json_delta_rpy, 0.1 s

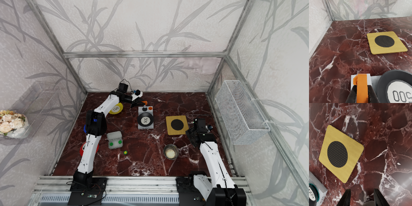R 256 -308 122, 48 -1 -88, -77 -48 -42, 35. L 517 9 126, -1 -92 -39, -100 2 -3, 12. Camera -107 -85 905, 63 1 -78, 1 -100 -1

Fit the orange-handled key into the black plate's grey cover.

{"left": {"position": {"x": 0.6, "y": -8.3, "z": -2.3}, "grip": 0.00}}
